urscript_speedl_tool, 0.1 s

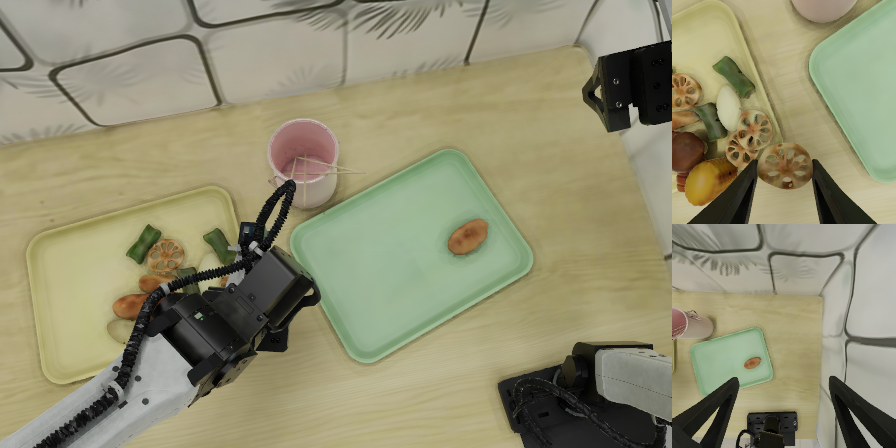R 301 492 309, -10 88 47, 97 -2 24, 94. L -104 733 121, 1 95 32, 100 1 -7, 53. Camera 797, 0 95 31, 100 0 0

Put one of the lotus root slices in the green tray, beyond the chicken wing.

speedl(in_tool([0.000, 0.000, 0.000, 0.00, 0.00, 0.00]), a=5) # right
rq_move(0) # right
speedl(in_tool([-0.005, 0.098, 0.011, -0.05, 0.21, -0.05]), a=5) # left
rq_move(124) # left
